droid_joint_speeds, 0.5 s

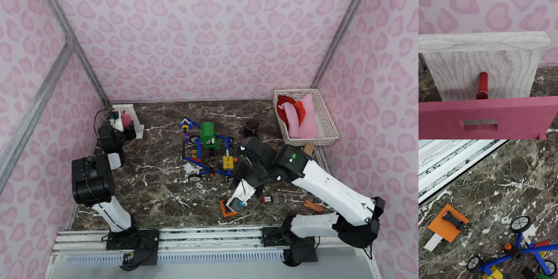R joints 55 68 80 -78 -16 -90, 103 -77 271, 0 49 -87, 53 74 42, 17. L joints 14 100 44 41 12 3, 477 390 152, 97 3 -26, 3 -100 0, 72. Camera -178 11 986, 55 -1 -83, -2 -100 0

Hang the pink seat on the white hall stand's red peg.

[0.00, 0.00, 0.00, 0.00, 0.00, 0.00, 0.82, -0.01, 0.02, 0.01, 0.03, -0.02, -0.01, 0.68]
